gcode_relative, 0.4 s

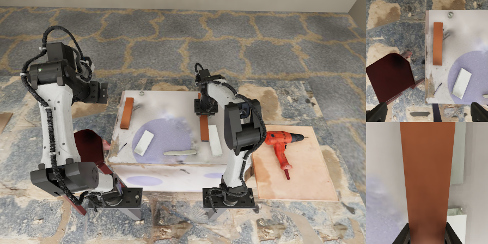R 357 -141 235, 12 2 -99, 0 -100 -2, 36. L 274 279 458, 47 1 -88, 0 -100 -1, 94. Camera -186 -30 1007, 55 -1 -84, 0 -100 2

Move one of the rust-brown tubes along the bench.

T1 G91 G1 X5.9 Y58.3 Z-7.8 A-0.2 B-0.3 C-0.1 S0.0
